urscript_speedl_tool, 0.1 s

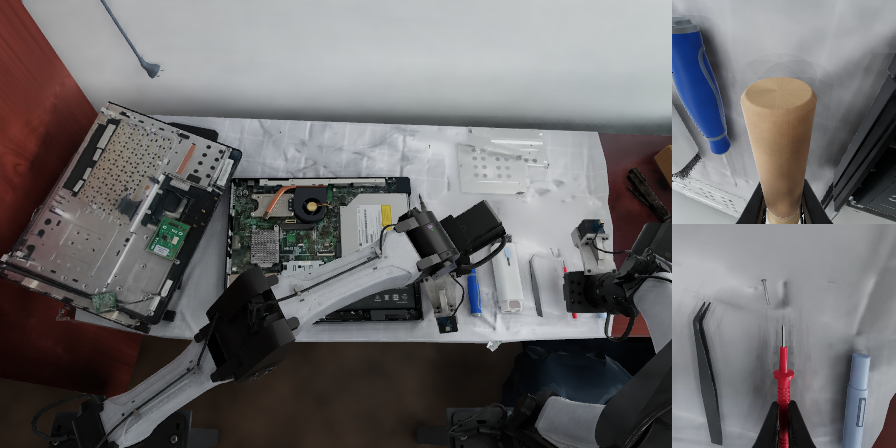R 442 830 229, -1 97 25, 100 0 2, 8. L 207 816 276, 28 93 24, -95 30 -6, 24. Camera 852, 3 92 39, 100 -4 0

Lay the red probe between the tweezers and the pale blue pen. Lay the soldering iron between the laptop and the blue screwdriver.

speedl(in_tool([0.000, 0.000, 0.000, 0.00, 0.00, 0.00]), a=5) # right
rq_move(251) # right
speedl(in_tool([0.000, 0.000, 0.000, 0.03, -0.01, 0.02]), a=5) # left
rq_move(199) # left
